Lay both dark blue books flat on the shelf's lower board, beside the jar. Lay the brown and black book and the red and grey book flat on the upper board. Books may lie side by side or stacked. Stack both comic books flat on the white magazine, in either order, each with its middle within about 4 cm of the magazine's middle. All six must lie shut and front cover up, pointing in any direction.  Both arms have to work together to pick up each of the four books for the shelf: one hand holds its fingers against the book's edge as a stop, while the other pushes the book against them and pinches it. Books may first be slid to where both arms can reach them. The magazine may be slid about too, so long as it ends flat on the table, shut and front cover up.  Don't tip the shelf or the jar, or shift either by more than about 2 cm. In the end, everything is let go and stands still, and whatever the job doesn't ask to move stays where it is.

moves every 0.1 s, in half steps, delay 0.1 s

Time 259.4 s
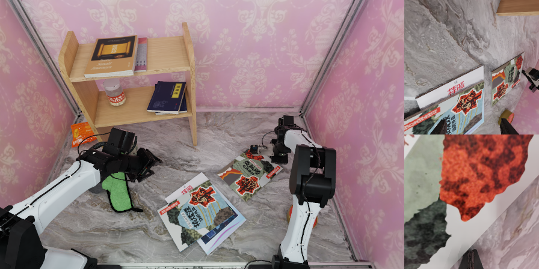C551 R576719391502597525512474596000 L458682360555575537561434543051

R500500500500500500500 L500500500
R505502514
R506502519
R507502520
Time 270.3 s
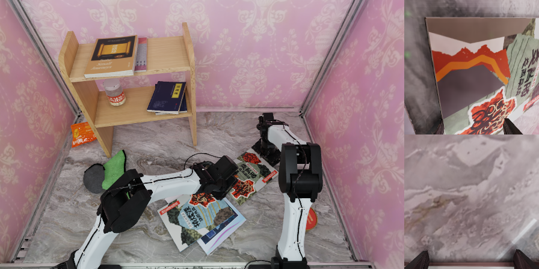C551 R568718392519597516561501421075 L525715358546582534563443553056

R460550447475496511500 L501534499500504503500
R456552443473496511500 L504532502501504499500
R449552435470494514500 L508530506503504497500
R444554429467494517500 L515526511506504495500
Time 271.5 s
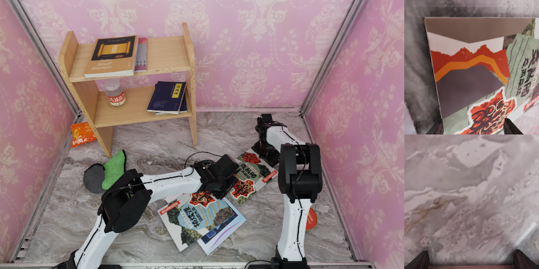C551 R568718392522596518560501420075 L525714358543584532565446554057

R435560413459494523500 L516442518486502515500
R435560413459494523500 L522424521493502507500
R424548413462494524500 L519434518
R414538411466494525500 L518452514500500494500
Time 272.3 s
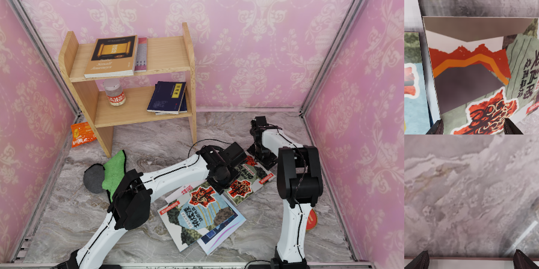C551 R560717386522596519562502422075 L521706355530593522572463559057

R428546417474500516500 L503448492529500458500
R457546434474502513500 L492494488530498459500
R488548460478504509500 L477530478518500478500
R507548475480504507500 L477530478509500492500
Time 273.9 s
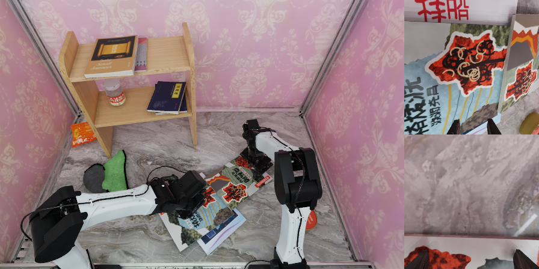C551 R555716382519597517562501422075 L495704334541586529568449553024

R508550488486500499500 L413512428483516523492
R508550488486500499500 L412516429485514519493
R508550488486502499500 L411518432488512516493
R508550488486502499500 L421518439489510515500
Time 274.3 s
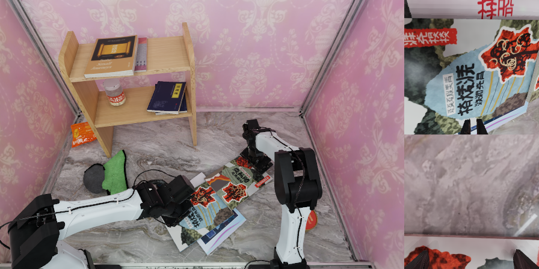C551 R555716382519597517562501422075 L481704324534591521575460553003

R508550488486502499500 L430520447491508511496
R508550488486500499500 L441522456494506508500
R508550488486500499500 L446524458494506508500
R508550488486500499500 L455520465495506507500
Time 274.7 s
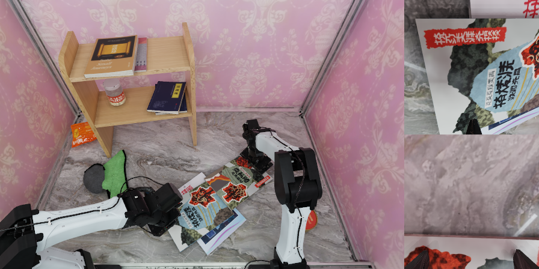C551 R555716382519597517562501422075 L472706318531593518576464553000

R508550488486502499500 L465516470497506506500
R508550488486502499500 L472514474496506504500
R506546489487502501500 L474516477498504504500
R506542492489500499500 L475518482
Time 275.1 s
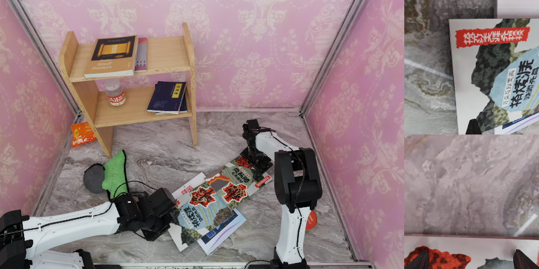C551 R555716382519597517562501422075 L469707316531593518577465553000

R505540493490500501500 L477520483
R506536495490500501500 L479518489503502500500
R506532497492500500500 L483516491
R506532497492502500500 L486512494
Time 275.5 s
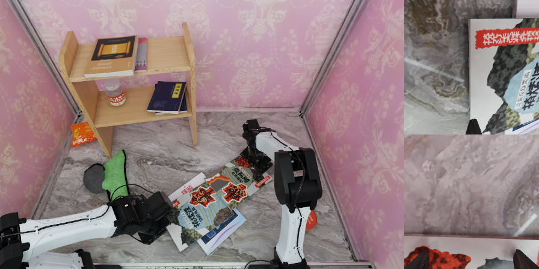C551 R555716382519597517562501422075 L466710314530594517577466553000

R506532497492502500500 L493506498
R506532497492500500500 L496504498
R504532496492500500500 L496504498
R506532497492500500500 L494504497
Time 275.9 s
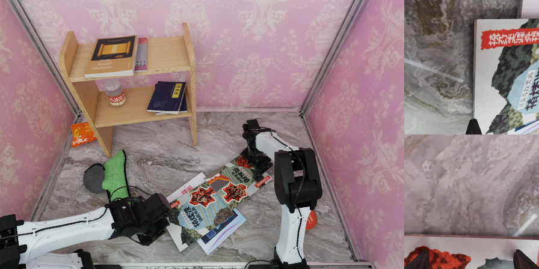C551 R555716382519597517562501422075 L465710313531594518577465553000

R506532497493502501500 L493504498
R504532496493500501500 L493504498
R504532496493500501500 L496504498
R504530496493500501500
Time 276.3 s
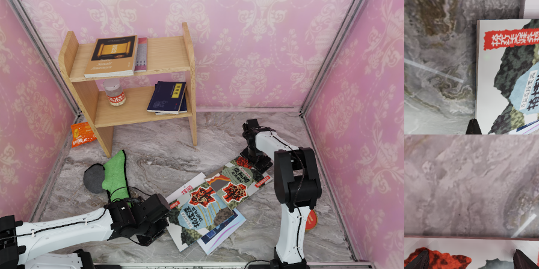C551 R555716382519597516562501422075 L464711313531594518577465553000

R504530496493500501500
R503532494493500501500
R503532494493500501500
R503532494493500501500
R503532494493500501500
R502532493493500501500 L501522501500498503500
R502532493493500501500 L504544504
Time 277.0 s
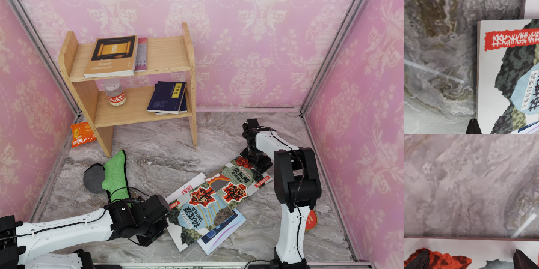C551 R555717383519597516562501421075 L464711313531593518578464552000

R502532493493500501500 L503552503
R502532493493500501500 L503550503498498504500
R502532493493500501500 L508532506
R502532493493500501500 L511524506
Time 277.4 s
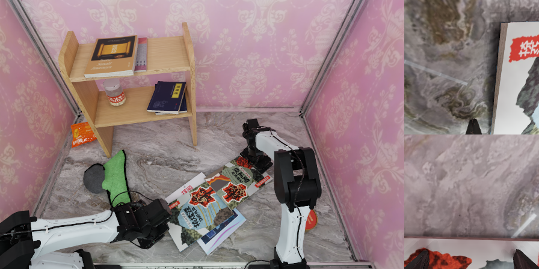C551 R555717383519597516562501421075 L464718313528594518579467552000

R502532493493500501500 L526508517503498494500
R502532493493500501500 L540496526505496490500
R502532493493500501500 L547496531506496489500
R500500500500500500500 L500500500500500500500
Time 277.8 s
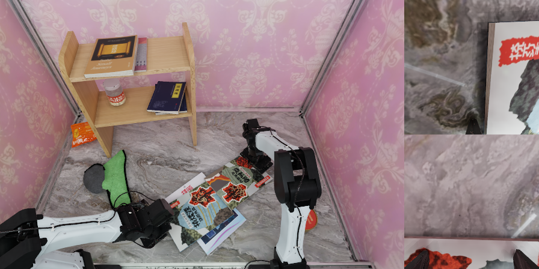C551 R555717383519597516562501421075 L466719314530593520578464551000

L500500500
L489500494
L493502495
L493504495
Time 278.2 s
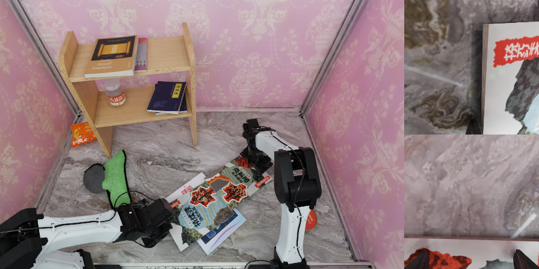C551 R555717383519597516562501421075 L467719315531593520578463551000

L493502495
R502518496497500500500 L496506496494498505500
R500534492494500500500 L500508494490494507500
R500534492 L514504504493494501500
R500532492 L525498513497496494500
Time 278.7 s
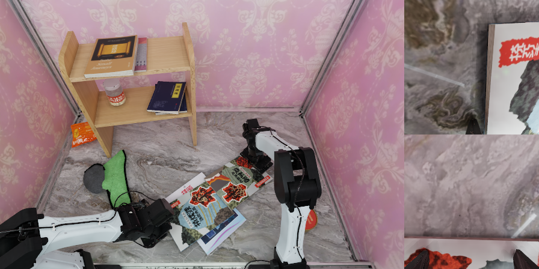C551 R555717383520597516562501421075 L466719314530593519578464551000

R500532492 L529498514500496492500
R500532492 L533498519502496490500
R500532492 L540498523502496490500
R500532492 L548498529504496486500
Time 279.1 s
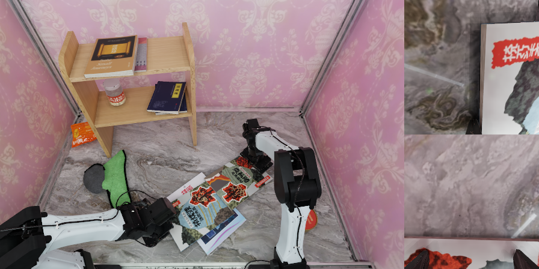C551 R555717383520597516562501421075 L467719315530593520578464552000

R502532490494500500500 L552498534504496486500
R501532489494500500500 L553498535504496486500
R500502494497500500500 L554498532503498489500
R499474499501500501500 L552498531503498489500
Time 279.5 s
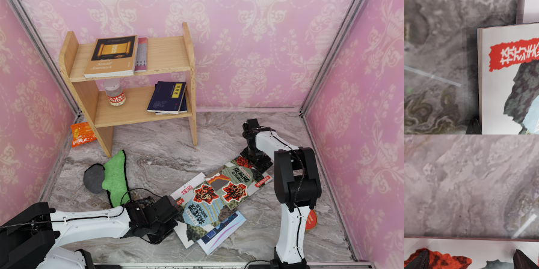C551 R555716383520597517562501421075 L472719318532593520577462551000

R499472499 L541498525502498490500
R499462499 L532500520502498493500
R500450497 L523502514499498496500
R518456508499502499500 L512490508
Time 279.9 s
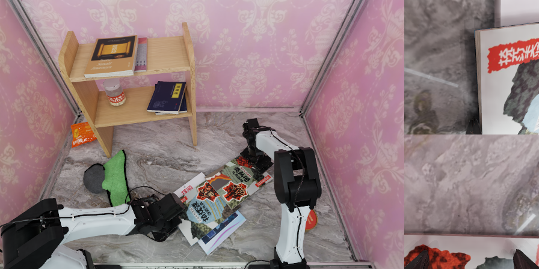C551 R555716382520597516562500421075 L475719319532592521577461551000

R533462516494504497500 L503482503496498498500
R533468516496504496500 L501480501
R529488517497502497500 L503486500
R519502509 L504494502497498500500
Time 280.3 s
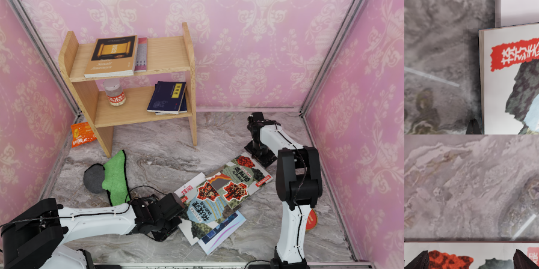C551 R559711386521597516559500419075 L474718319531593520577463551000

R516498518500498500500 L507500502
R514492522 L507502502
R512488522507496502500 L507506502497498500500
R506488519507496502500 L506506503
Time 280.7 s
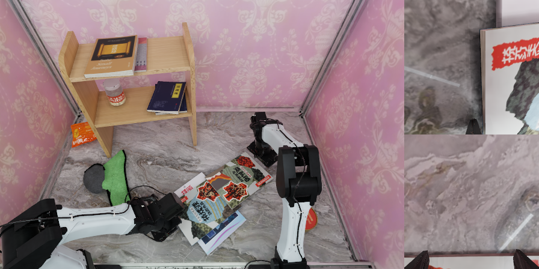C551 R562713387522597514559498419075 L474718319531593520577463551000

R500494508 L506506503
R494498503501498501500 L504504504
R492502494 L507504505
R492504491 L507504505
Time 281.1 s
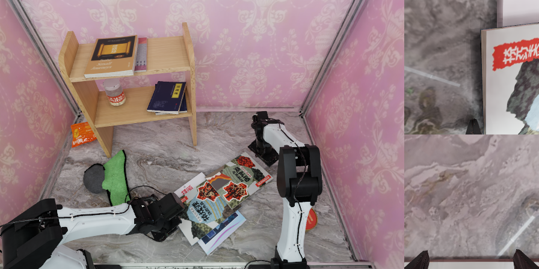C551 R563713388522596515559500419075 L474719319531593520578463551000

R492504491 L506504503
R490498495 L507500505
R492494500 L506500503
R492494500 L506500500
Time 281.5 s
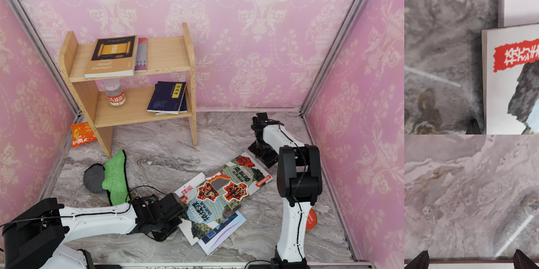C551 R564714387522597514559499419075 L474719319530593520578464551000

R493494498 L504500499
R493494498
R496492498
R496490501
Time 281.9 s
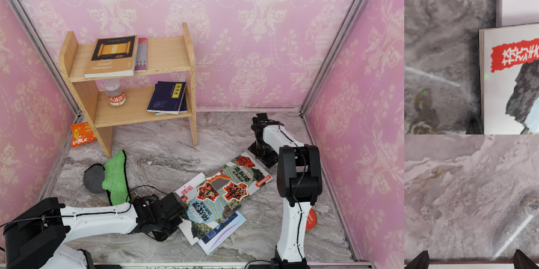C551 R564714387522597514559498419075 L475719319531593520577464552000

R496492501
R497492500
R497490500
R499490501
R497490503
R499494501
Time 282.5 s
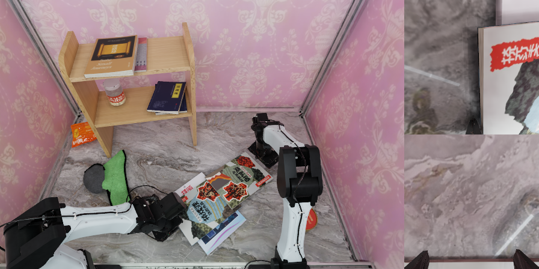C551 R563714387521597514559499419075 L475719319531593519577463552000

hold
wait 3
R494514503 L499500501
R487530504
R487536501
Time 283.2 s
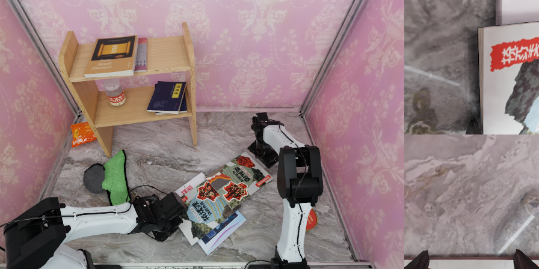C551 R562714387521597516560500420075 L475719319531593519577463552000

R490538498
R496536496
R497534497
R495538494496504501500
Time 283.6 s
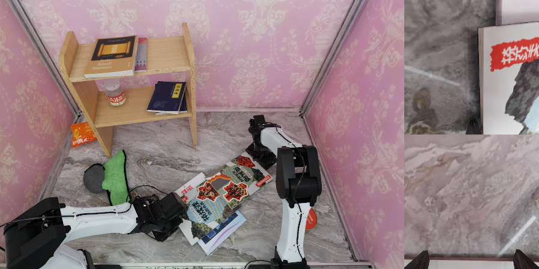C551 R561716387521597516560500420075 L475719319531593519577463552000

R492540491496504501500
R491540484491502502500
R489542473487502504500
R479532465486502505500
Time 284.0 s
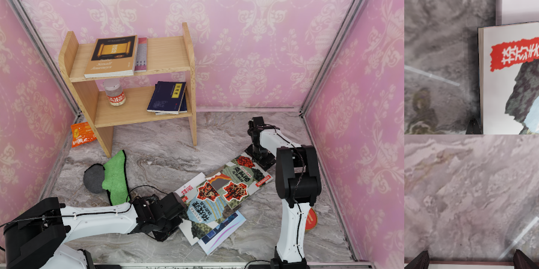C551 R560718387520596518560502420075 L475719319531593519577463552000

R470524455483500505500
R455516444484500506500
R443510433485500508500
R433510431490500507500
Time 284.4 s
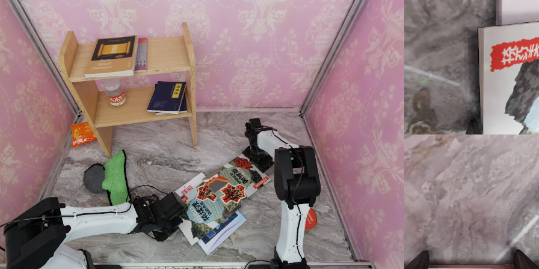C551 R556718384520597517560502420075 L475719319531593519577463552000

R430510437493500504500
R434512439
R439514439494502500500
R452504441494504497500
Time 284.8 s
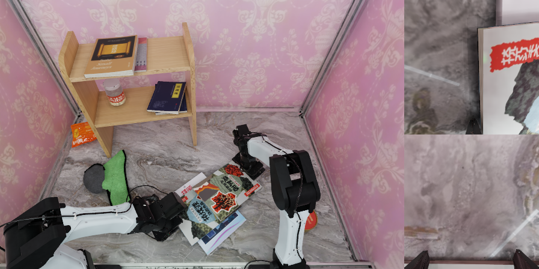C551 R545718376517597517563502422075 L475719319531593519577463552000

R461492441495504494500
R463486444495504494500
R463484444495506494500
R463490447496506496500
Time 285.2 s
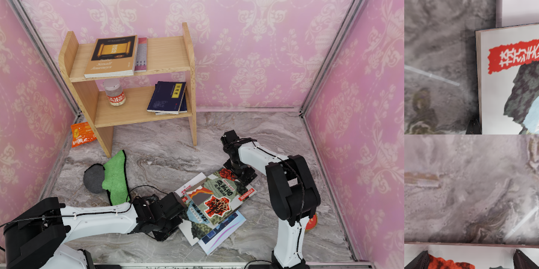C551 R534715368517597518565503424075 L475719319531593519577463552000

R463498444495506494500
R465506443495506494500
R463510444495504494500
R475512455495504494500
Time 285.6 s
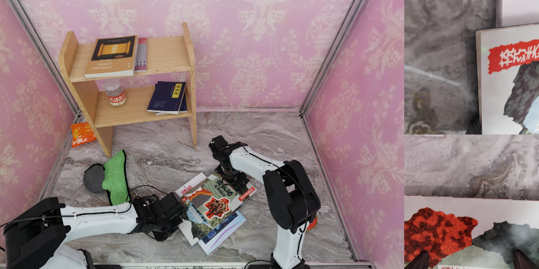C551 R527713361517597519566503425075 L475719319531593519577463552000

R486512464493504493500
R508506482495506491500 L481500488498500504500
R523502496495506491500 L464500476497500506500
R532474509496504493500 L462468473
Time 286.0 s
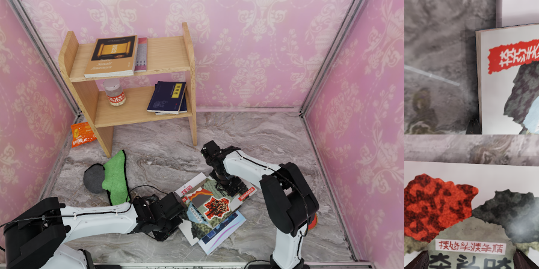C551 R523713357517597518567502425075 L474719319531593519577464552000

R536444516497504494500 L465436473498500504500
R531444523 L478430482
R525454518 L491440490
R521480508497502494500 L490462492500498503500
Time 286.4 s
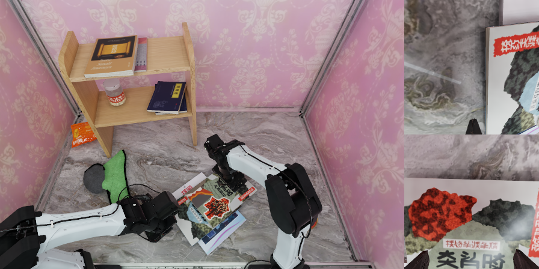C551 R525706361517597519565504424075 L471710317531593519577463552000

R521494502495502494500 L490474492
R519494507497502494500 L493474493500498500500
R518492511 L500466497
R514492512 L501466499
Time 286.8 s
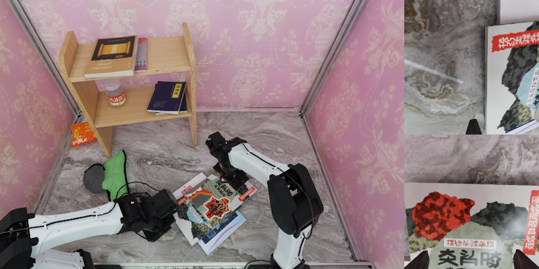C551 R526705360518597518565502424075 L469709316529594518578466553000

R514492512 L503466500
R514494512 L504474499
R514496509 L503480497
R515498508 L501484499
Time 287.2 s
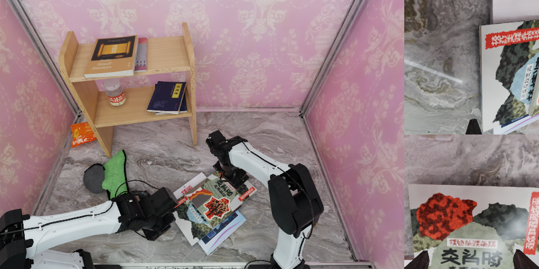C551 R526704361518597518565503424075 L470706316529594518578466553000

R514500506 L501484499
R514500506 L503484500
R511502506 L503484500
R508504503 L503490500
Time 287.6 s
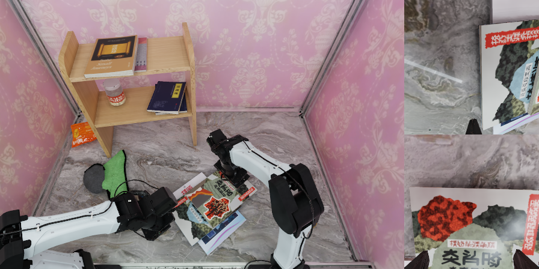C551 R527703362518597518565503424075 L470705316530594519577465553000

R507508502 L501496499
R506508500
R503508500
hold
